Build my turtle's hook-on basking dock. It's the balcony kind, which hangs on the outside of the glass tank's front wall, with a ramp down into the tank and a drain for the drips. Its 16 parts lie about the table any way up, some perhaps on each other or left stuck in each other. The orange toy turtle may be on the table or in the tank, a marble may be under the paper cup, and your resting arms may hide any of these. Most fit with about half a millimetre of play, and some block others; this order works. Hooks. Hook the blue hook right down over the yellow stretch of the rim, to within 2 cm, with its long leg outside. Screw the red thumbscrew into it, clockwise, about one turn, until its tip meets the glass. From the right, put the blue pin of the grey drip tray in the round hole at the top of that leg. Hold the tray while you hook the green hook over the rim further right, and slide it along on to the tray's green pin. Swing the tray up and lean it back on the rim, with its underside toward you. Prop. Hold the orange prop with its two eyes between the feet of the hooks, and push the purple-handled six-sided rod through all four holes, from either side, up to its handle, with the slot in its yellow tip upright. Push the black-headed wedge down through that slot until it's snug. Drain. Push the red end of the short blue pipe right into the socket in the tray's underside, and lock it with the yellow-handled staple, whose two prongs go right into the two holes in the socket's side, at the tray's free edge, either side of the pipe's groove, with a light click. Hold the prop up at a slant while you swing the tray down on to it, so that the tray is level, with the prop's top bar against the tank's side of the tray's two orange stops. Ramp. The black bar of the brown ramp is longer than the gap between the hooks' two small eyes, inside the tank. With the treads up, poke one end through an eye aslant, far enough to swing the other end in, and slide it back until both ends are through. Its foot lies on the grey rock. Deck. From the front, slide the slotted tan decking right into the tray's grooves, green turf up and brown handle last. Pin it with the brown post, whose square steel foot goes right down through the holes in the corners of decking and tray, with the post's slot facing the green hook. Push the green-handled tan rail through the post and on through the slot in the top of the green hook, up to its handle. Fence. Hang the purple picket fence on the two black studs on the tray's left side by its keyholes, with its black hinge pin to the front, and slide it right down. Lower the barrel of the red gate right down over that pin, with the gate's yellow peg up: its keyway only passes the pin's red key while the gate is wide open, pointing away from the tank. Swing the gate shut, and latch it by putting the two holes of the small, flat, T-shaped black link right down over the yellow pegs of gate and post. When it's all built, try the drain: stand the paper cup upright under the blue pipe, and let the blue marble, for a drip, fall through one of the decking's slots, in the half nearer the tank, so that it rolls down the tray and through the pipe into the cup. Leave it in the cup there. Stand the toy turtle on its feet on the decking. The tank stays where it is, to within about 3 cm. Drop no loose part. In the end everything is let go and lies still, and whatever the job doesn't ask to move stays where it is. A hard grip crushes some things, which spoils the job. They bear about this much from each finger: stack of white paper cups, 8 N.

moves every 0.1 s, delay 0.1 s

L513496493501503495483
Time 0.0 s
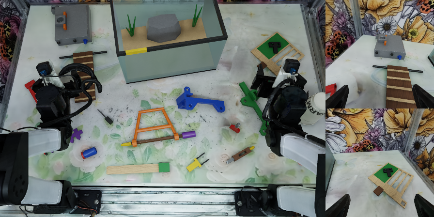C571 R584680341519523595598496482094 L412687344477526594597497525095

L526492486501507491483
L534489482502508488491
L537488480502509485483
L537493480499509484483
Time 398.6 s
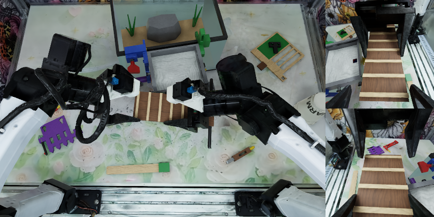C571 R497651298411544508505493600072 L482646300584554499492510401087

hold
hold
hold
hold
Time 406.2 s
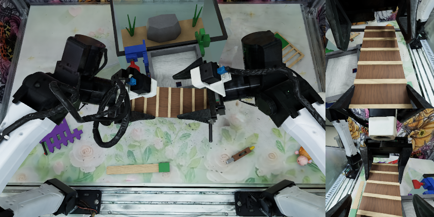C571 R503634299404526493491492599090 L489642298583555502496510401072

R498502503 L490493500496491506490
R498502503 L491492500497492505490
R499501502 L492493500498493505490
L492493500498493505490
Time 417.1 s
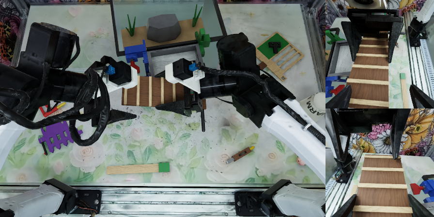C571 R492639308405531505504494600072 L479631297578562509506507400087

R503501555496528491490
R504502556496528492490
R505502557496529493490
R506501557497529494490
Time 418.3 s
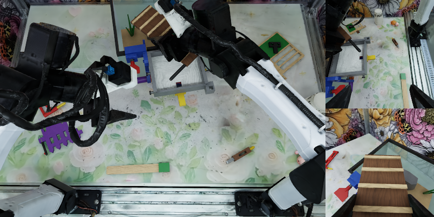C571 R495642353441550564571494570072 L479631297578561510506508400087

R508494553503531499490
R509495552504531500490
R510495551504531500490
R511498549505531501490
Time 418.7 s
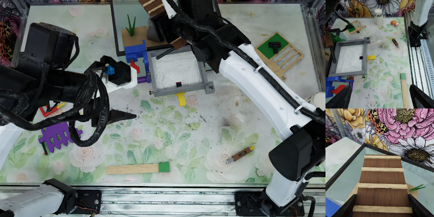C571 R497642368462549578587491549072 L479631297578561510506508400087

R511499547505530501490
R510511539505526501490
R509520530505522500490
R508519519504516500490
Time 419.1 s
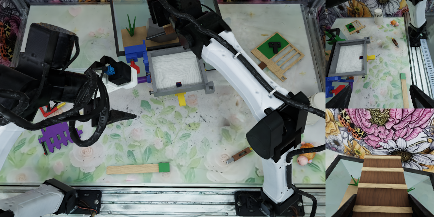C571 R499646380481548586595488528072 L479631297578561510506507400087

R505516515505511502490
R504514511505507503490
R503516510505506503490
R503511510505505503490
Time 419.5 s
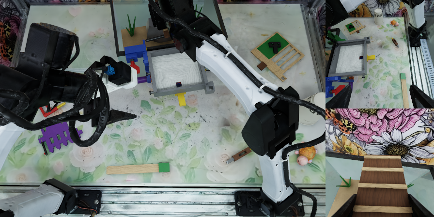C571 R500655381487549586596487523072 L479631297578561510506507400087

R504502511506505503490
R504499511506505503490
R504501511506504503490
R505504510505504502490
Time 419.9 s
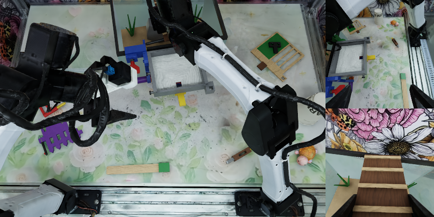C571 R500657382486548587597487522072 L479631297578561510506507400087

R506505510504504502490
R506503511504504502490
R505501511505504502490
R504501509504504502490
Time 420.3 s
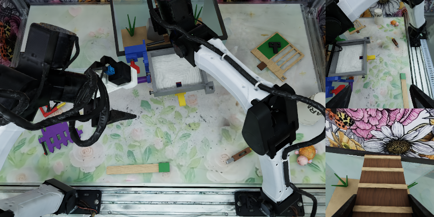C571 R501659383487547587597487522072 L479631297578561510506507400087

R503502508504503502490
R503501507503503501490
R503501507503503501490
R503499507503503501490
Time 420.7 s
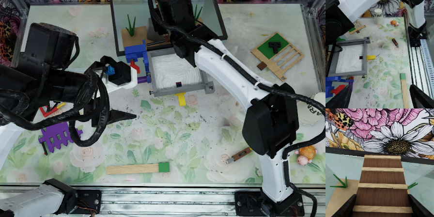C571 R501659383486547587597488522072 L479631297578561510506507400087

R503500507503503501490
R503501505502503501490
R502501503
hold
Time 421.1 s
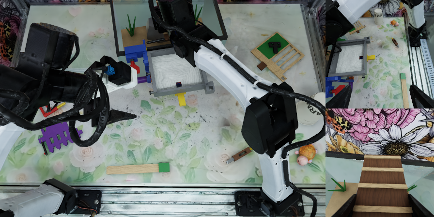C571 R501659385488544589597488519072 L479631297578561510506507400087

hold
hold
hold
hold
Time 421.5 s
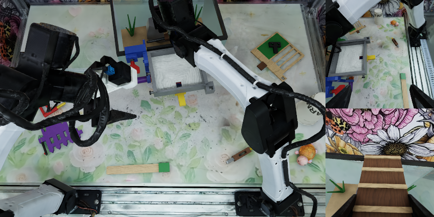C571 R501659385489544589598488518072 L479631297578561510506507400087

R500504500497500499490 L500507512504499506500
R501507501495500498490 L500514524509499511500
R502509501492501497490 L500520535513499516500
R503508501491501497490 L500521542517499518500
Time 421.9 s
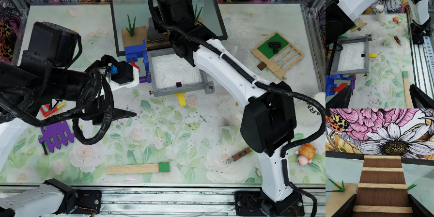C571 R501660386490546588598488518072 L479635301574567512507511401087

R503507499492501498490 L499518544519500519500
R504505497494500498490 L498516544520500520500
R503503497496500499490 L497515545520500520500
R502502498497499499490 L497516545520501521500
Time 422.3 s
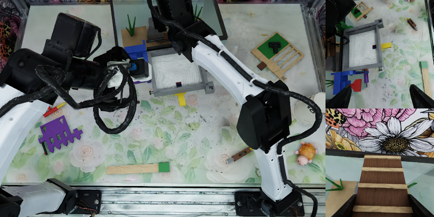C571 R502661386491550586598488517072 L480643312561576522502527404087

R502502498497499499490 L497515543519501520500
R502502498497499499490 L498511539517501518500
R502501498 L498508534515500515500
L498502525512500511500
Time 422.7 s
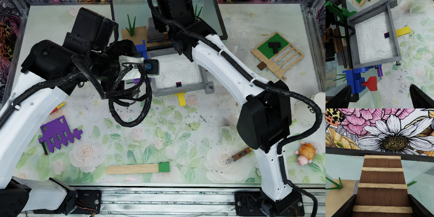C571 R503662386492551585598487517072 L479649322547582532495539408087

L498500522510500509500
R498499500 L499500520509500508500
R498498500 L501501519508500507500
R499498500 L502502517507500507500
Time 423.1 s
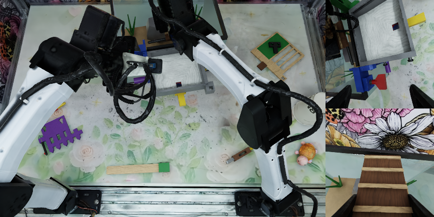C571 R503662385491553585597487518072 L479650327541583538491545411087

R499498500 L502501516506500506500
R499498500 L501501516506500506500
R499498500 L501500516506500506500
R499498500 L501499515506500505500
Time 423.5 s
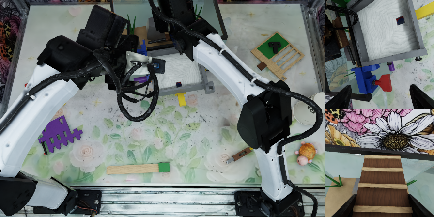C571 R503662385491553585597487518072 L479652329537584540488547413087

R499498500 L502497512505500504500
R499498501 L502496509504500502500
R499498500 L502495507504500502500
R499498500 L503496507503500501500
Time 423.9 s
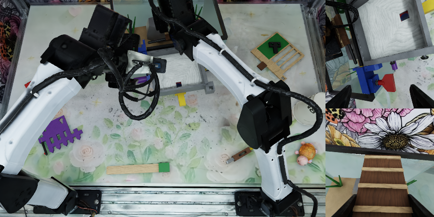C571 R503662385491553585597487518072 L478653331535584542487549414087

L503496506503500501500
L502497506
R499498500 L501498504
L500499502
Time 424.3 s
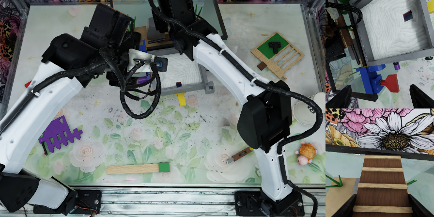C571 R503662385491552585597487518072 L479652332535583544486551415087

hold
hold
hold
hold
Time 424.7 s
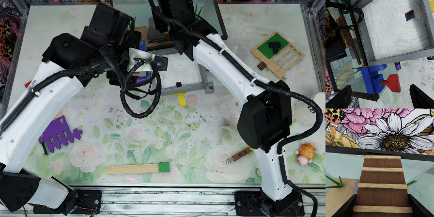C571 R502662386491552585598487518072 L479652332535583544486551415087

R499500499
R497500499
R496500498
R496499499
R495499499
R494499499
R494500498
R495503498
R496505499
R496505499
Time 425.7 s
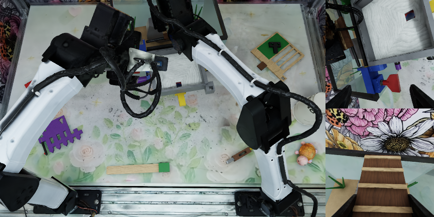C571 R501661385490551585597488519072 L479652332535583544486551415087

R497504500
R498504499
R499503499
R499503499
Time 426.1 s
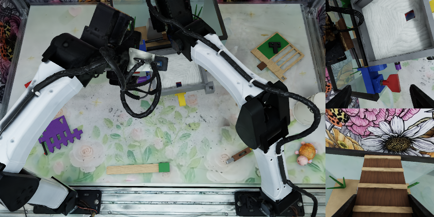C571 R500661385490551585597488519072 L479652332535583544486551415087

R499503499
R500503499
R499503499
hold
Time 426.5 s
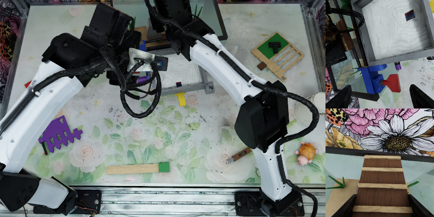C571 R500662385491552585597487518072 L479652332535583544486551415087

hold
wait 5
R499500500
hold
R498501500
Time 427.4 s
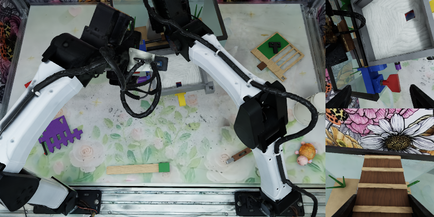C571 R500662385491552585598487518072 L479652332535583544486551415087

R496501499
R494501499
R494501499
R495500499
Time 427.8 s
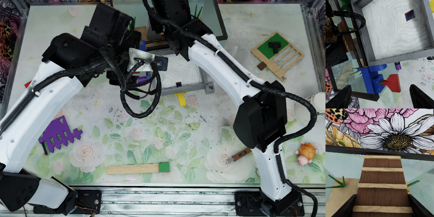C571 R500662385492553585597487518072 L479652332535583544486551415087

R496500500
R497500500
R497500500
R497500500
R497500500
R498500501
hold
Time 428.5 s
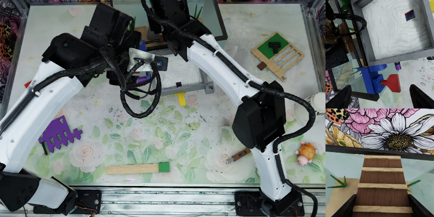C571 R499662385491552585598487518072 L479652332535583544486551415087

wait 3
R497500500
R495501500
R493501499
R493501499
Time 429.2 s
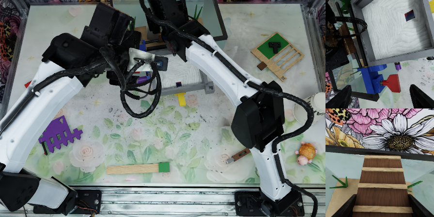C571 R497662385491552585597487519072 L479652332535583544486551415087

R493502498
R494502498
R495502498
R496502498
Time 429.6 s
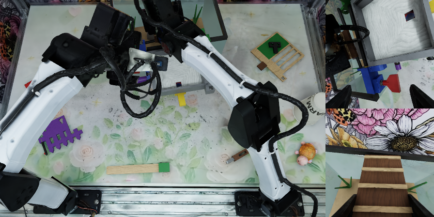C571 R493663384490551585597487519072 L479652332535583544486551415087

R499502499
R501501499
R503501500
R504501500
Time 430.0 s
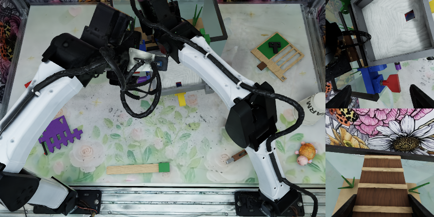C571 R492663384490551585597487519072 L479652332535583544486551415087

R504501500
R504501500
R504501500
R503501500
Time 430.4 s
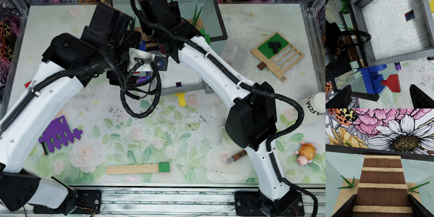C571 R492663384490552585597488519072 L479652332535583544486551415087

R503501500
R503500500
R502501500
R502500500
hold
R502502500499500503490
R501503500499500505490
R500505500499499508490
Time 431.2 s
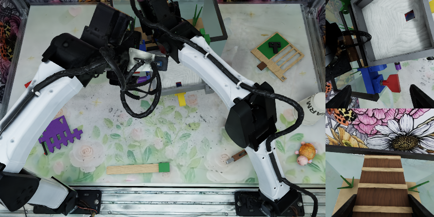C571 R493663384491552585598488518072 L479652332535583544486551415087

R500506500498499510490
R500505500498499508490
R500504500499498506490
R500503500499498504490
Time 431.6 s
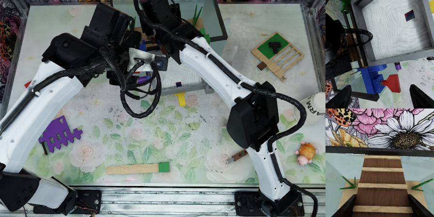C571 R492664384489552585598494517072 L479652332535583544486551415087

R500502500499498503490
R500502500499498502490
R500502500499498502490
hold
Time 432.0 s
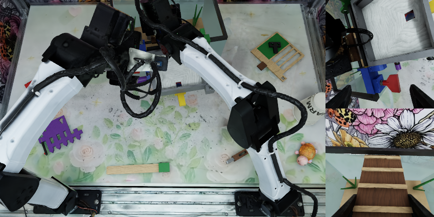C571 R492664384487552584598496518072 L479652332535583544486551415087

hold
hold
hold
R502500499
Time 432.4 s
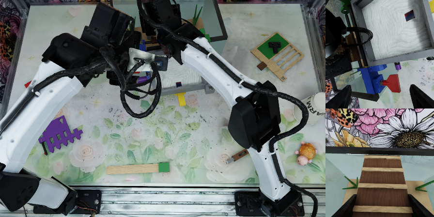C571 R492664384485552584598498519072 L479652332535583544486551415087

R502500499
R502500499
R505500500
R508500501500501499490
R509499502
R510499502
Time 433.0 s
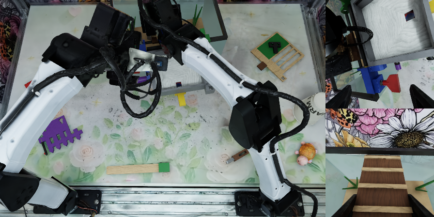C571 R493664384485552584598498518072 L479652332535583544486551415087

R510499502
R509499502
R507499502
R505499501
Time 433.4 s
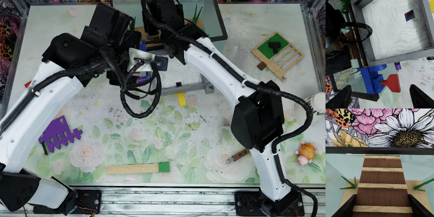C571 R494665384485552584598499518072 L479652332535583544486551415087

R505499501
R505499501
R505499501
R505499501
R504499501
R503500501
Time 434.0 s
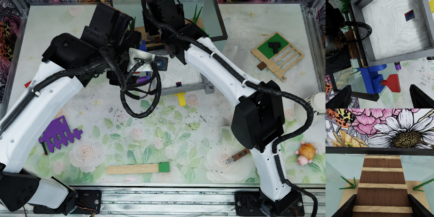C571 R495664384486552584598497518072 L479652332535583544486551415087

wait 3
R502500501
R505500502
R507500502
R508500502
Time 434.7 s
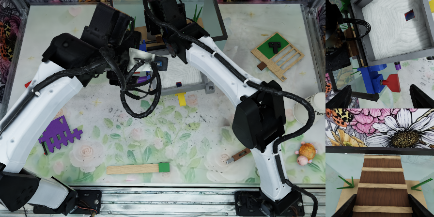C571 R497665384486552584598497518072 L479652332535583544486551415087

R504500502
hold
hold
hold
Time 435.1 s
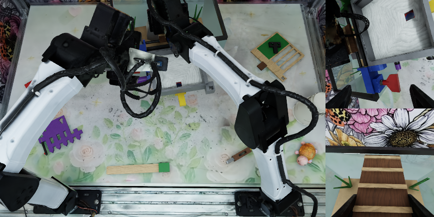C571 R498665385486553584598497518072 L479652332535583544486551415087

R499502500499500500490
R499505500496500499490
R499507500493500499490
R498509500491500499490
R497511499489500498490
R497512498489500498490
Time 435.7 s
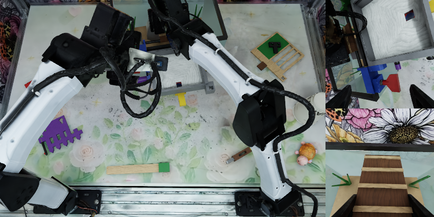C571 R498667385487559580598497518072 L479652332535583544486551415087

R497511498490500498490
R497510498490500498490
R497511497490500498490
R497511497490500498490
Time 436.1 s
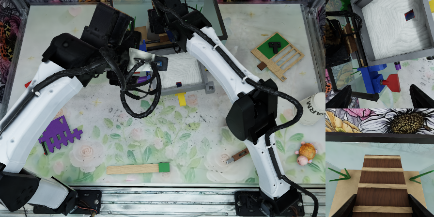C571 R499670384488568572598498518072 L479652332535583544486551415087

R497507498494500499490
R497504498497500500490
R497502499
R497502499
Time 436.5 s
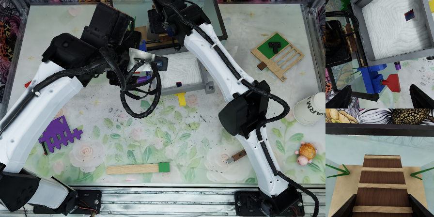C571 R499671384489572569598498518072 L479652332535583544486551415087

R497502499
R497502499
R497502499
R497502499
R497502499
R497501499
R497502499
R497501500
R497501500
R497501500
R498501500
R498501500
R498501500
hold
R496501500
R494501499
R495501499
